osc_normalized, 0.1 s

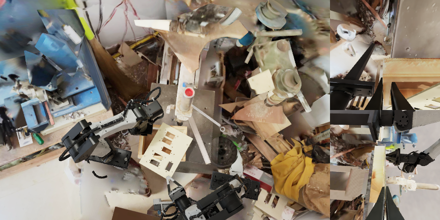R -42 -4 55, 72 69 -5, 1 6 100, 3. L 130 159 40, -8 -1 -100, 16 -99 0, 14. Camera -126 -15 1419, 26 7 -96, 23 -97 -1

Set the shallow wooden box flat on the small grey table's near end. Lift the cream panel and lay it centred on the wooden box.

[0.009, 0.009, -0.015, 0.000, 0.001, -0.015, 1.00, 0.000, 0.000, 0.000, 0.000, 0.000, 0.000, 1.00]
